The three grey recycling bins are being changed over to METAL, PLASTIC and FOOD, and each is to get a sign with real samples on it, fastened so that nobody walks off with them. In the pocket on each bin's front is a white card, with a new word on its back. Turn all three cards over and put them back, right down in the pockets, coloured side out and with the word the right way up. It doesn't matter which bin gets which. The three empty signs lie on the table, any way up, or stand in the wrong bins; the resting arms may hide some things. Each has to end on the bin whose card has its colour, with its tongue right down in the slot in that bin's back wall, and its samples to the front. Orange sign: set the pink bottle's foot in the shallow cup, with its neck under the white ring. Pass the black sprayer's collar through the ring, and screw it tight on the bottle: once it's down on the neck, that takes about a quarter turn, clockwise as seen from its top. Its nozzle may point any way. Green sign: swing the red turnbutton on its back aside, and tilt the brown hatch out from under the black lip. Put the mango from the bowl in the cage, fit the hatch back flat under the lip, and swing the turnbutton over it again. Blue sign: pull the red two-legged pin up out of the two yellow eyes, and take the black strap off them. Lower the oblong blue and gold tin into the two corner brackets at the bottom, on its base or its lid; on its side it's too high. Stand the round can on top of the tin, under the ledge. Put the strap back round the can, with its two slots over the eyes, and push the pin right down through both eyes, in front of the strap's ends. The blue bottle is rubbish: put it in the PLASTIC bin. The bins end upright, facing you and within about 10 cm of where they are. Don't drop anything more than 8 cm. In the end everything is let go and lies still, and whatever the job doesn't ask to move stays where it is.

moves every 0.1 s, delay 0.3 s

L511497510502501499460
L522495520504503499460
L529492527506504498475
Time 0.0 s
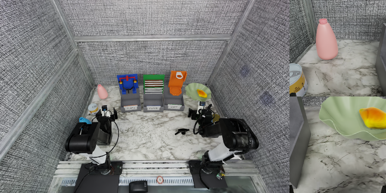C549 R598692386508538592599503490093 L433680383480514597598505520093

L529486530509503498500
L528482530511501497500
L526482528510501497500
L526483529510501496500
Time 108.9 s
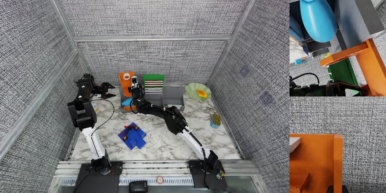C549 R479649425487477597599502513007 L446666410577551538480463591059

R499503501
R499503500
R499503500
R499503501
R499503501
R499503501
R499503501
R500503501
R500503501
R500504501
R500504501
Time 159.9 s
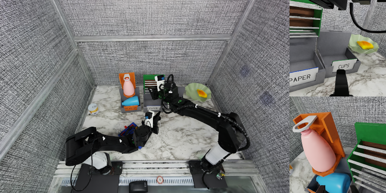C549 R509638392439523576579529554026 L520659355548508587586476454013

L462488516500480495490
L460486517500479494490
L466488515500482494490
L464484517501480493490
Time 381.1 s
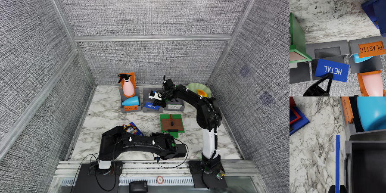C549 R516681387430571501505503600004 L513682330480559578402483487025

R499505504501500501497
R499505504
R500508504
R501511504
R502511503
R502512502
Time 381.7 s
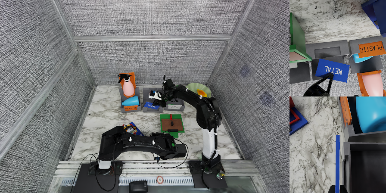C549 R515681388429571502505501600004 L513682330480559578402483487025

R502512500
R502512500
R503510502498500499497
R503508505
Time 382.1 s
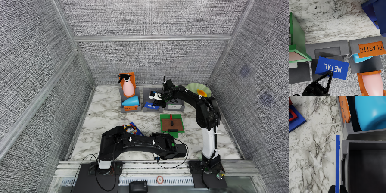C549 R516683388429571502505501600004 L513682330480559578402483487025

R503505508
R502501510
R500496509
R500495509
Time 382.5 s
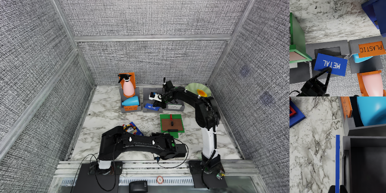C549 R517687389430571501505503600004 L513682330480559578402483487025

R500497508
R501498508
R501499505
R501498504
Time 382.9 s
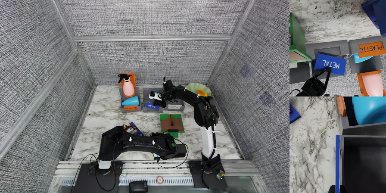C549 R516686392429571502505502600004 L513682330480559578402483487025

R504498503
R507498502
R507498502
R509498502
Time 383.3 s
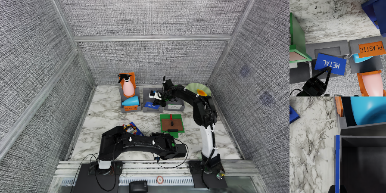C549 R516686392430571501504504600004 L513682330480559578402483487025

R511498502
R511498502
R512499502
R512500502502501497497
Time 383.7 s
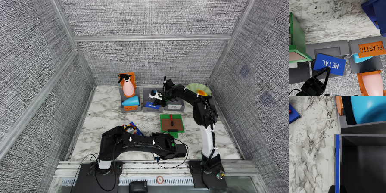C549 R518686392429570500504504600004 L513682330480559578402483487025

R513500502502501497497
R513499502502501496497
R510500501501502493497
R510502501500503488497
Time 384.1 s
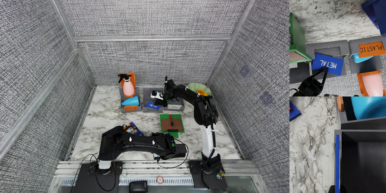C549 R520687392429570499504505600004 L513682330480559578402483487025

R509502502500503485497
R508503503500503483497
R507507502500503482497
R506510503500503482497
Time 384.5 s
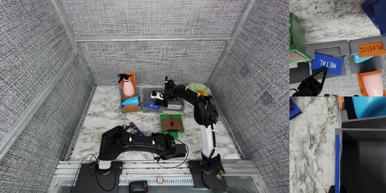C549 R520686392432574499504504600004 L513682330480559578402483487025

R506510503500503483497
R506510504500503485497
R506510503500503486497
R507510503500503486497
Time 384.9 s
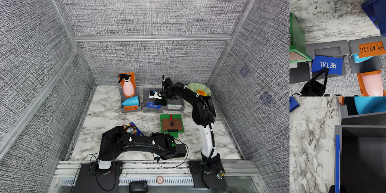C549 R518686392441581499504504600004 L513682330480559578402483487025

R506510504500503486497
R505510505500503486497
R504511505501504488497
R503511505502503489497
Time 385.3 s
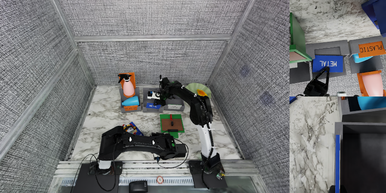C549 R518687392446584499504504600004 L513682330480559578402483487025

R503511505503503490497
R502512505502503491497
R501511506503503492497
R500510506503503493497
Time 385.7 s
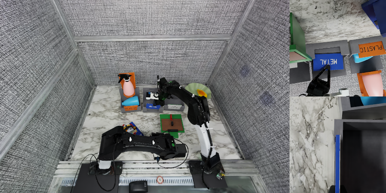C549 R517690392452588499504504600004 L513682330480559578402483487025

R500509506503503494497
R499510506503502496497
R499510506503502497497
R500512504502501497497
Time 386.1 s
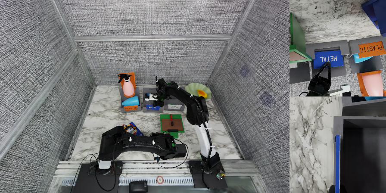C549 R516692392455589499505503600004 L513682330480559578402483487025

R500514503502501496497
R501514502501501496497
R501513502501501496497
R501511502501501496497
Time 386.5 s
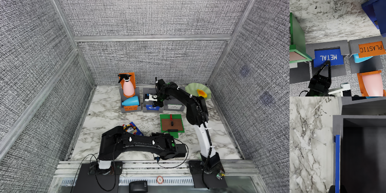C549 R516693392455589500505503600004 L513682330480559578402483487025

R501509502501501496497
R501508502501501496497
R501508502501501496497
R501507502501501496497
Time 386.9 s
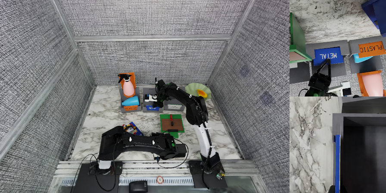C549 R516694392455590499505503600004 L513682330480559578402483487025

R501506502501501497497
R501503502
R501501502
R502501501
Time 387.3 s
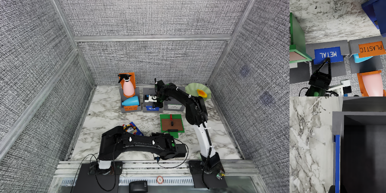C549 R516696392457590500505503600004 L513682330480559578402483487025

R502501501501501499522
R502501501501501499522
R502501501500501499517
R501500498
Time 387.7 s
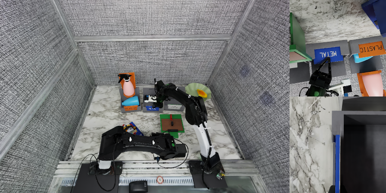C549 R516696392458591500506502600008 L513682330480559578402483487025

R501499497
R501499497
R507486497
R514473497
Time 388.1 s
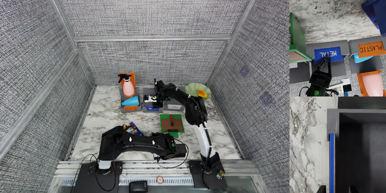C549 R516697393459591502506501600025 L513682330480559578402483487025

R517468499497506500500
R517466502497512500500
R516469503495518500500
R515469503494522499500
R513468504494524499500
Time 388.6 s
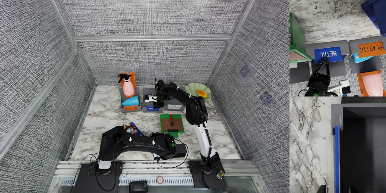C549 R519694392460592499510506599025 L513682330480559578402483487025

R514468505494526499500
R515471504493527499500
R516472504493528499500
R516473504493528499500
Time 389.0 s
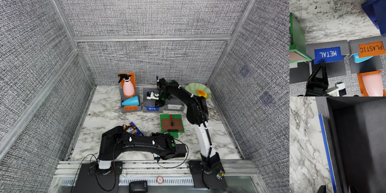C549 R522691393463593499531514594025 L513682330480559578402483487025

R516473504494528499500
R516474504494528499500
R516476504494528499500
R515476504495528499500
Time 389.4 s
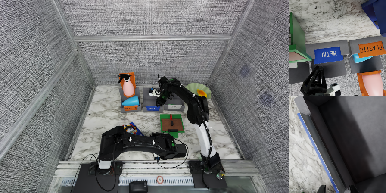C549 R525689395466594499558521579025 L513682330480559578402483487025

R515477504495528499500
R516478504495528499500
R516478504496529499500
R516479505497529499500
